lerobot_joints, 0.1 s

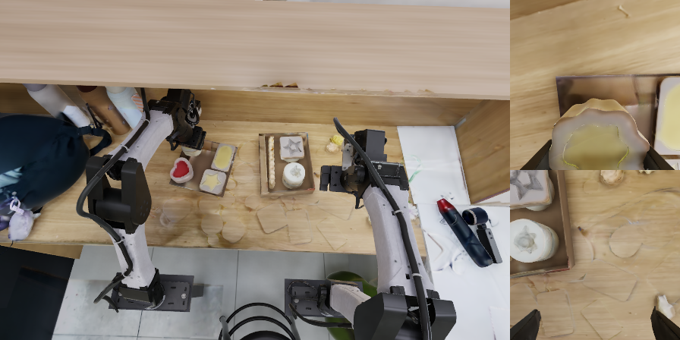R joints -5 79 67 -58 0 -2, 303 -266 163, 34 -1 -94, -3 -100 0, 91. L joints -6 123 99 -53 2 7, 465 186 70, 23 -5 -97, -24 -97 0, 68. Camera 20 -33 852, 41 1 -91, 3 -100 1
{"right_j1.pos": -4.6, "right_j2.pos": 79.5, "right_j3.pos": 66.6, "right_j4.pos": -57.8, "right_j5.pos": -0.3, "right_j6.pos": -2.3, "right_grip.pos": 100, "left_j1.pos": -6.4, "left_j2.pos": 122.9, "left_j3.pos": 99.2, "left_j4.pos": -53.1, "left_j5.pos": 2.1, "left_j6.pos": 7.0, "left_grip.pos": 74}

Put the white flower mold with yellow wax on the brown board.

{"right_j1.pos": -4.6, "right_j2.pos": 79.5, "right_j3.pos": 66.6, "right_j4.pos": -57.8, "right_j5.pos": -0.3, "right_j6.pos": -2.3, "right_grip.pos": 100, "left_j1.pos": -6.0, "left_j2.pos": 121.9, "left_j3.pos": 100.0, "left_j4.pos": -53.2, "left_j5.pos": 2.2, "left_j6.pos": 6.5, "left_grip.pos": 61}
